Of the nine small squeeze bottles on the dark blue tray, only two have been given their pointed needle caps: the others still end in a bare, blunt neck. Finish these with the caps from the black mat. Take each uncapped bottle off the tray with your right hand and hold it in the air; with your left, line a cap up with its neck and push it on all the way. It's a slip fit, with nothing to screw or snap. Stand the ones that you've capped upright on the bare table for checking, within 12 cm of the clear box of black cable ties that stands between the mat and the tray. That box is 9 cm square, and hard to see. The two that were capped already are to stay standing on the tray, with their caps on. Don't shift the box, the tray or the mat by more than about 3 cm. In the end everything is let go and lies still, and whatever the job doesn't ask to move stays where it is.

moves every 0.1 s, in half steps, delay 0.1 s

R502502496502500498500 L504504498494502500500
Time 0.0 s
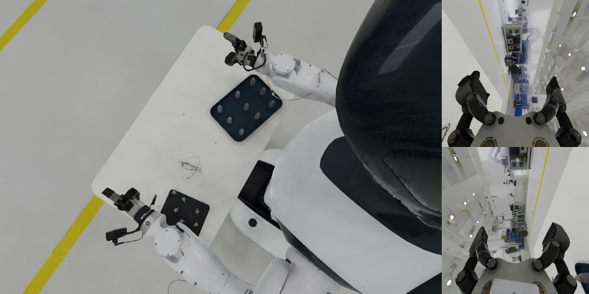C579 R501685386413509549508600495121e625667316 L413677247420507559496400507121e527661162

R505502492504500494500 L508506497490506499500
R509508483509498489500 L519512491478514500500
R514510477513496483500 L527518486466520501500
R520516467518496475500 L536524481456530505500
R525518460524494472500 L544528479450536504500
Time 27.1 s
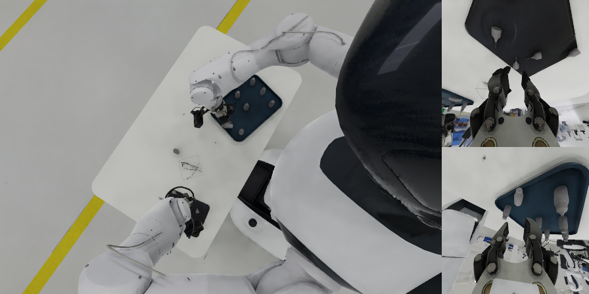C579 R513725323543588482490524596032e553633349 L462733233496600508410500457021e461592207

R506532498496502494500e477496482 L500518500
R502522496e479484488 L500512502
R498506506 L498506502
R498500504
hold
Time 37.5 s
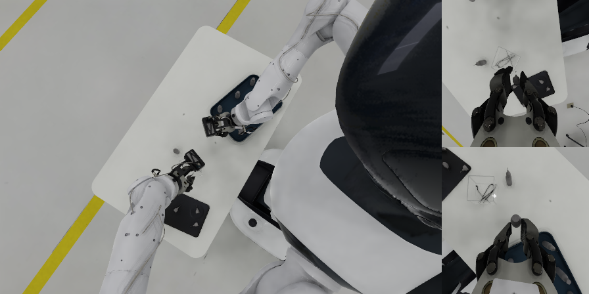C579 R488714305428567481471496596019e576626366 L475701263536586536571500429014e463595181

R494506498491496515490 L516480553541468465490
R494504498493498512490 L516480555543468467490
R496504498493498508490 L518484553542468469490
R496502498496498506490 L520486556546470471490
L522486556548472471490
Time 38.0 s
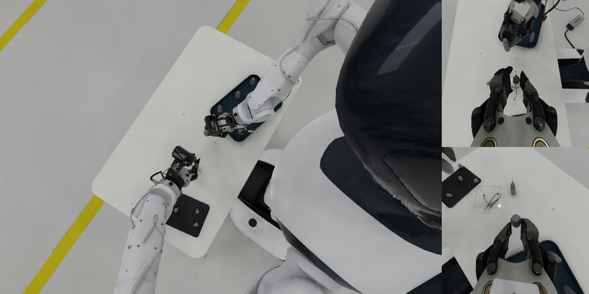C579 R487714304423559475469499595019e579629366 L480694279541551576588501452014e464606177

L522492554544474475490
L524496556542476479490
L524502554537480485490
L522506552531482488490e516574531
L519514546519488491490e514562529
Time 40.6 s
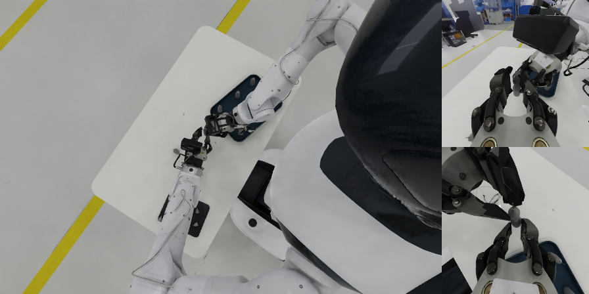C579 R487714304423558475469499595019e579629366 L487698305525506597597501475014e469633192

L502512502
L502510500
L502506498
hold
hold
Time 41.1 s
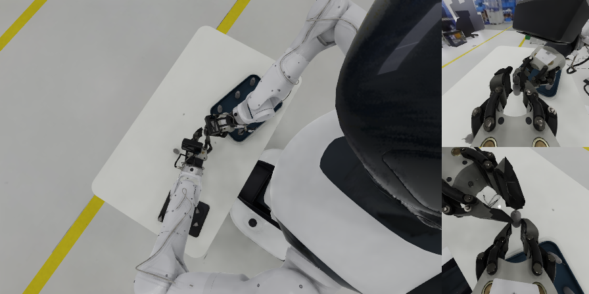C579 R487714304423558475469499595019e579629366 L487700305525506597597501475014e470634193

hold
L502502500
L502504500
L502506500
L502508498
L502512498
L500514500
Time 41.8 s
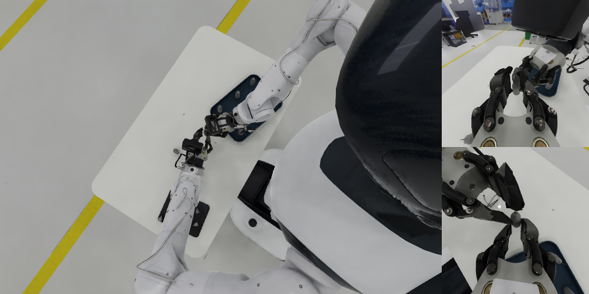C579 R487714304423558475469499595019e579629366 L487701305525506597597501475014e470635194

L500510500
hold
hold
hold
L502504500
L502508500
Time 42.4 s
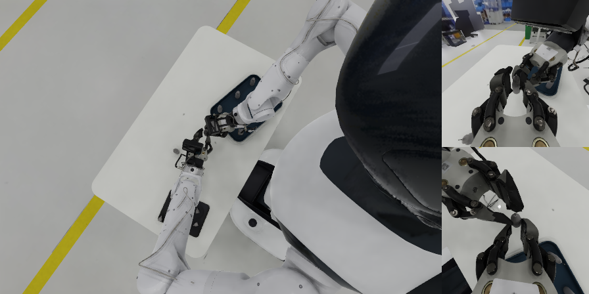C579 R487714304423558475469499595019e579629366 L487702305525506597597501475014e470636194

L500506500
L500504500
L500504500500500500514
L502502498500500500507
L502502498500500500505
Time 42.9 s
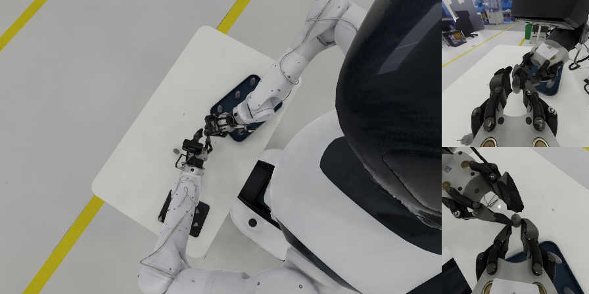C579 R487714304423558475469499595019e579629366 L487703305525506597597501475021e471637195

hold
hold
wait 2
R500500500498498502490 L497496490
L493492481
R496506502 L487486459494504502500
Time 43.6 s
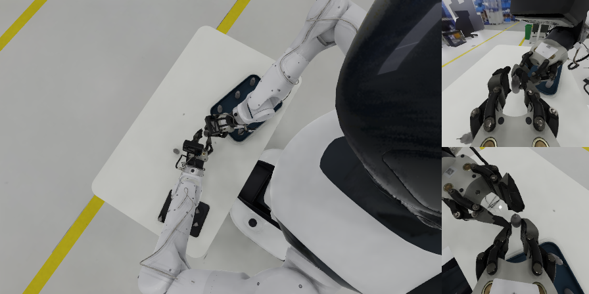C579 R487714303422557474468500595019e579630365 L487703303525506597597501475021e470634193

R490510499 L480482444492508503500
R475516492 L467492433477518508500
R463520485 L465502431465530511500
R450528476498500500490 L455502434460536521500
R440534471 L455506436458538525500
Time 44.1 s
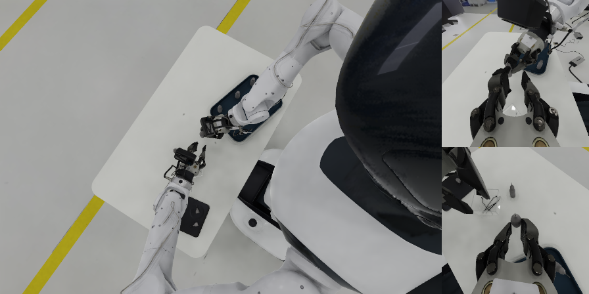C579 R480719302423558475469500595019e573633362 L481703286543531585589500454021e465622186

R438538471 L456508441460538527505
R440538471498502500490 L456512443462538529505e487452509
R446538474 L456514445463540533500e489456517
R452538474 L458512451467540536500
R461538481 L458512449469540540500
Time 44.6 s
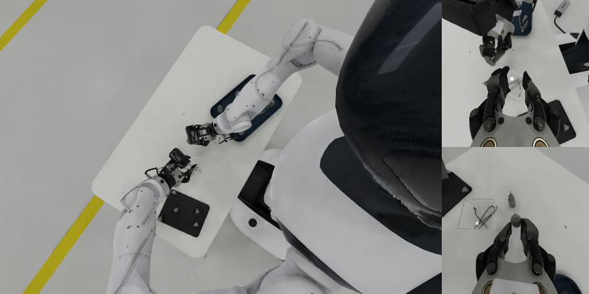C579 R466728296422558475470500595018e563641352 L472708270554569548567500426025e462608188

R467536486 L460514447471540540500
R479534488 L464512447473540542500
R487532491 L466512447475540542500
R492528493 L466512445479542545500e498446528
R494524496 L466514445483542545500e500446526
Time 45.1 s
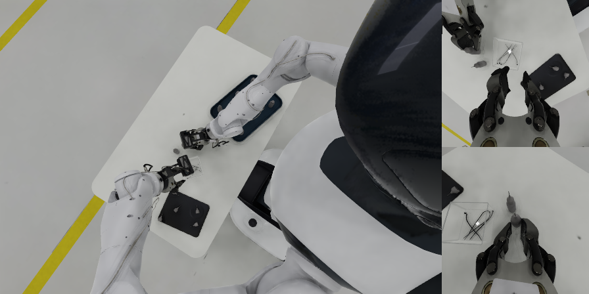C579 R461736294422558475470500595018e558646344 L461712255532594513537500407025e460598193

R496514498 L466512445485540545500
R498508498 L466512445489538545500
R498504498 L475510456493534538500
L481510462496526532500
R500502498498500500515 L488506475499516520500
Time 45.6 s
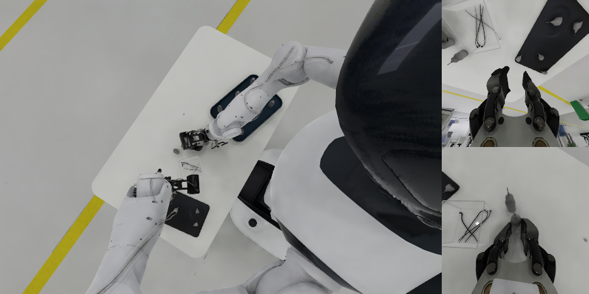C579 R460738294422558475470500595018e558647342 L452716243496600499506499400025e461591195

R500502498498500500515 L497502484499510512500e502484506
R500500498500500500513 L496500494502506506500e501486510
hold
hold
hold
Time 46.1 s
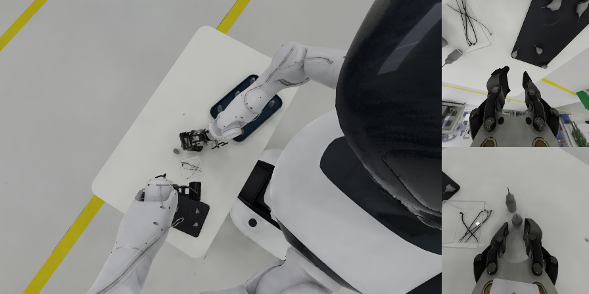C579 R460738294422558475470501595032e558647343 L452716241491600500501500400025e461589195

hold
R504490502 L500500502500502500500
R508480505 L500502500500504500500
R517456509 L500506500500512500500
R527436512 L498508500498518500500
R531420514 L498514500498524500500
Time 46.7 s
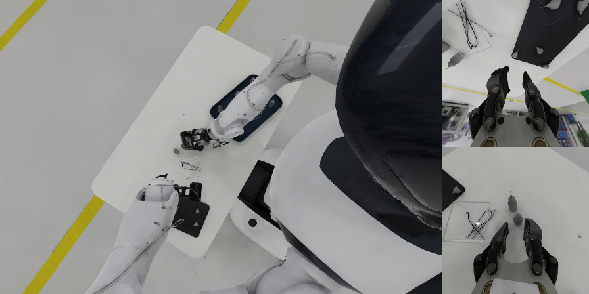C579 R463730294423558475470501595032e561643348 L452717241492600500493499400025e461589197

R533418516 L496516500500528502500
R554430532500496502500 L498522496500534500500
R573444544500492502500 L500528494498538500500
R596468561500490500508 L498530494498536500500
R605480568500490502508e608462554 L500530494498532500500
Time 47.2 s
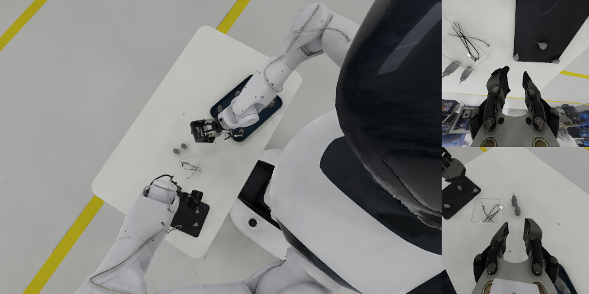C579 R478715301423557470464501593035e574631362 L452723242492600503464500407025e461590202

R613496577500490500505e617466545 L498532494498528500500
R617504577500490500500 L500536496498524500500
R615506577500490500500 L500536496498516500500
R613504577500490500500 L502538496500510500500
R611502576502490500500 L500532496
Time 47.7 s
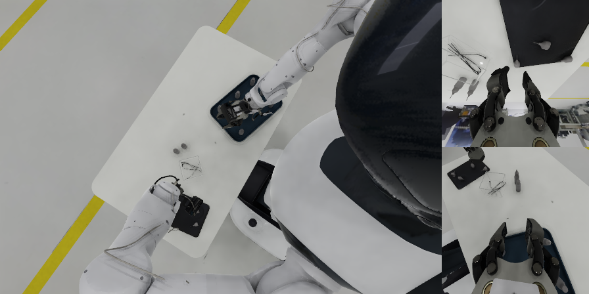C579 R509714318427555459451500587040e601621370 L452731242493600505448500415025e461595207

R613502577502490500500 L500528496
R613502575500490500500 L498518498
R611504578500490500500 L500512500
R611504578502490500500 L500506502
R611504578502490500500e574480475
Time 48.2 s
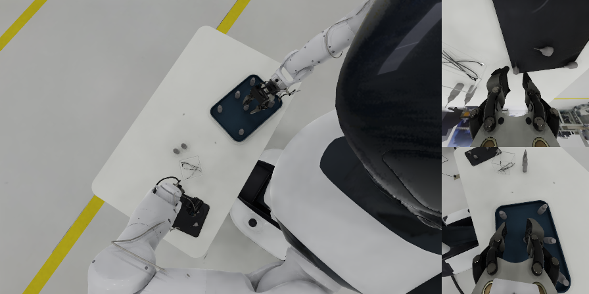C579 R534714333432554451441500581040e620614369 L452735241493600504448500415025e461598208

R611502574500490500500
R613504575500492500500
R607510568502492500500
R600514564502492500500
R583524548500492498500
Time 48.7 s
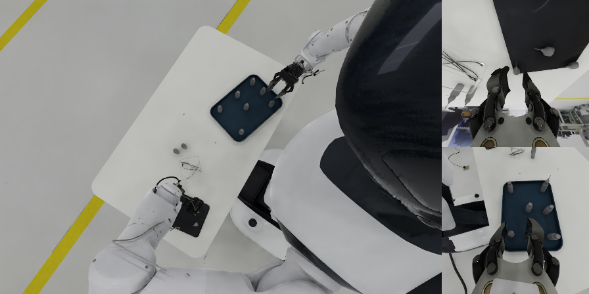C579 R559714349436552444433498574040e629611365 L452735241492600504447500415025e461598208

R569534537500492498500
R541542517500494498500
R520548503
R505534492
R503524492
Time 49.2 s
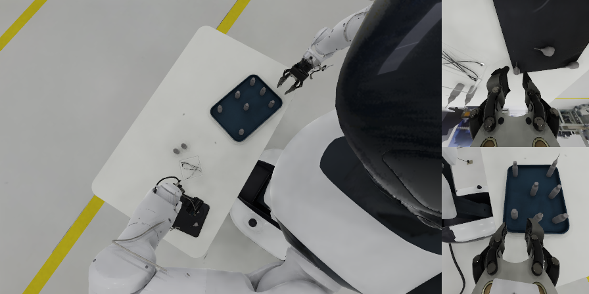C579 R568723354439553442430499572040e625615367 L452735241492600504447500415025e461598208

R500510496
R502504498
hold
hold
R498506494 L500502500
R497514490 L500506498
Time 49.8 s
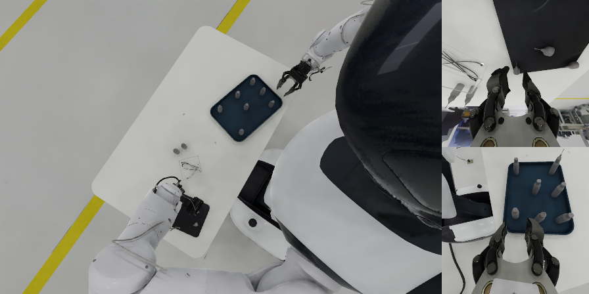C579 R568725353439553441430499572040e622617367 L452735241492600504447500415025e461599208

R488528479 L502514498
R482536477 L502520498
R488528479 L502516500
R491524483 L500512500
R491524487 L500510500
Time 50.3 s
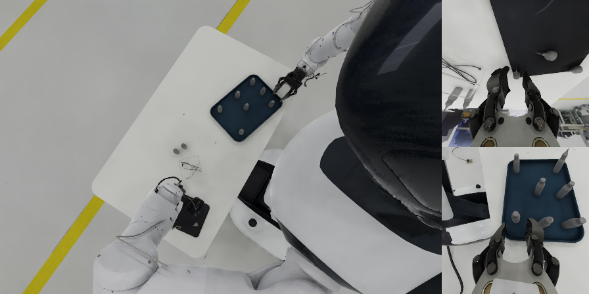C579 R564731349439553441431499572040e618621368 L452738241492600504447500415025e461601209

R489522485 L500510498
R493516489 L500508500
R492512493 L500506500
R492512495 L500504500
R492512493 L500506500
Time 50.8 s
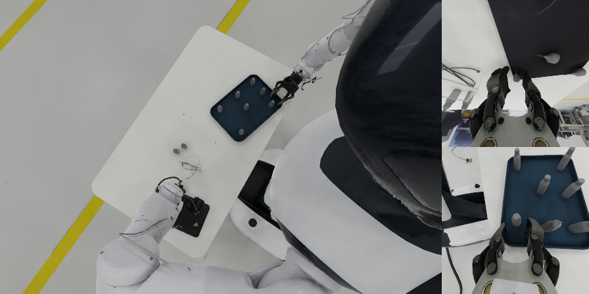C579 R562735347439553441430499572040e615624368 L452740241492600504447500415025e461603210

R494512494 L500506500
R494510496 L502504500
R494508496 L500504500
R496506498500498500460 L500502500500498500474
R498504500500498500460 L500502500500498500474
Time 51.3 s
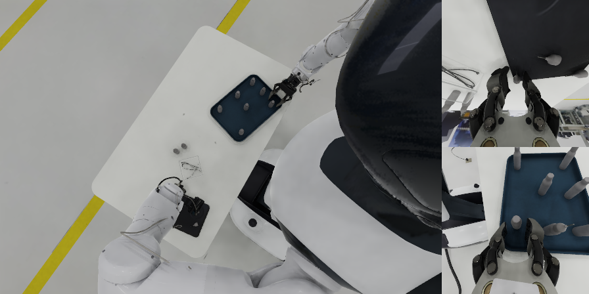C579 R561737345439553441430499571027e613626368 L452741241492600504447500415015e461604210

R500500500500500500473 L500500500500500500485
R502500500500500500482 L500500498498500500486
R502500500500500500482 L500500498498500500486
R500500500500500500482
hold
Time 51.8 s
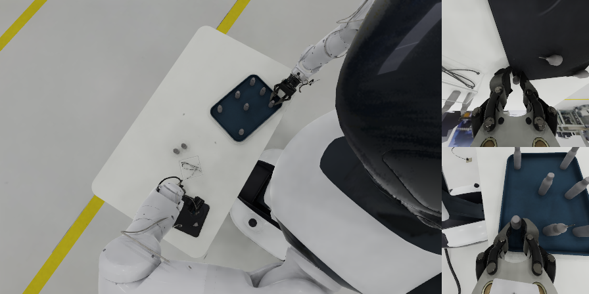C579 R561737345439553441430499571019e613625368 L453741241493600504447499415014e461602210

hold
R500492500 L498488498
R500484500 L498476498
R494466500 L502446502500496498490
R490454497 L504422504498494496490
R465448485500508502490 L510400521495480488490
R444450476500512502490 L518390531490468479490
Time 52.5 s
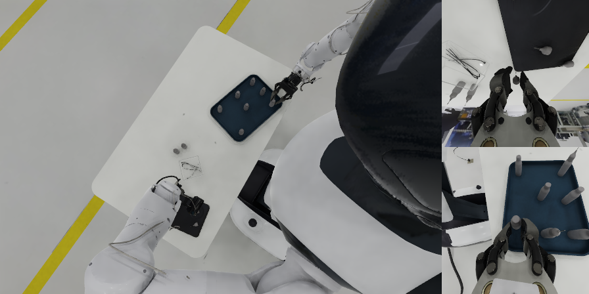C579 R558729343439554443432500573019e617620368 L455724242500600498457498410014e461593208

R421454460498514502490 L522402550492460473490
R409464453500514502490 L524420554492454469490
R402470445500514504490 L526440552495450466490
R402474443498514504490 L524448556499450464490
R402478441498514502490 L526458552501450462490
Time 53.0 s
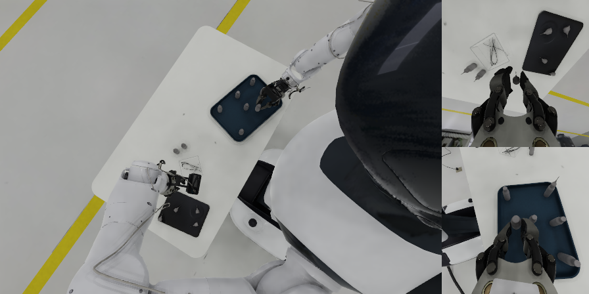C579 R538723333432554451442500581019e618619368 L462707253529596497494499400014e462586207

R404478441498514502490 L526464552503450462490
R404478441498514502490e468530500 L527468548507450462490
R404480439498514502490e464536499 L527470548509450463490
R406480437498514502490 L527472546513450461490
R409480435498512502490 L529476546517452461490e496522474
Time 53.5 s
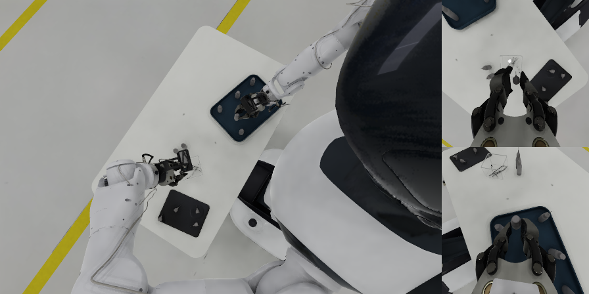C579 R514719320425554462454499589019e608625369 L470699266556580523538500408014e461592202

R408480437498512502490 L527480544521452463490e498522468
R410480439498512502490 L527484542523452466490
R420482444498512502490 L529488538525452466490
R431484451498510502490 L531488540528452468490
R447488460498506500490 L531490542532452470490
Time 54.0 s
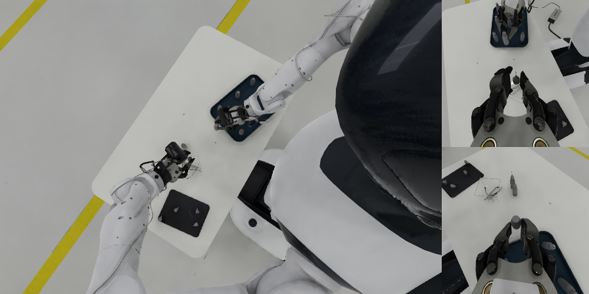C579 R494715308420553471465499594019e595633367 L476693279557551564574501433014e461600193

R456492471498506500490 L533492543534454470490
R469494482e483520489 L535496543534458474490
R481496487e493516491 L535500543534460478490
R492500493 L533504545529464484490
R498500496 L533512545525470488490
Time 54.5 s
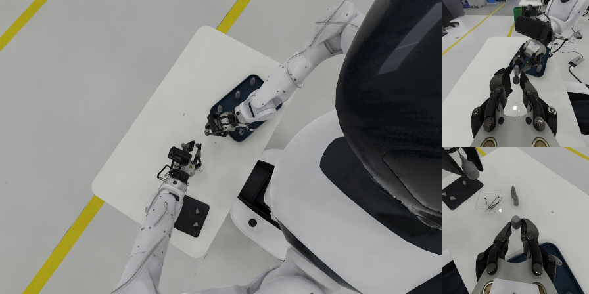C579 R487713304420553473468500595019e589637364 L482692291533518593594501466014e463614188

L529516544517484491490e517564519
L523524540508492495490e514552523
L508518531
L509514519
L501506508
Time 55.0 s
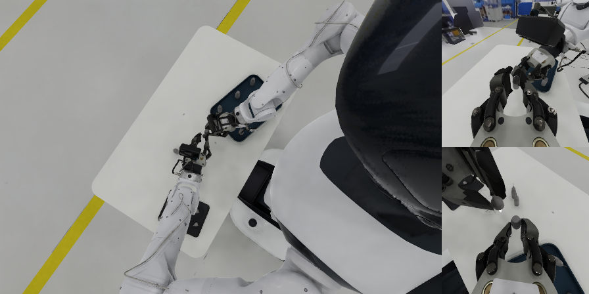C579 R487713304420553473468500595019e589637364 L486696299525509596597500475014e465625192

hold
hold
hold
L502500506
L503500512498500502490
L505504518
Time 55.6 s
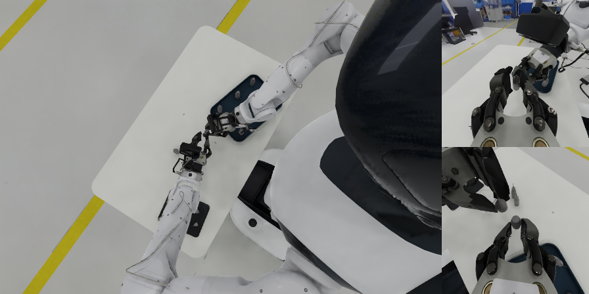C579 R487713304420553473468500595019e589637364 L486697300525510596597500475014e466626193

L506502523498500502490
L507502521
L505502514500502502490
L503506510
L501510508498500502490
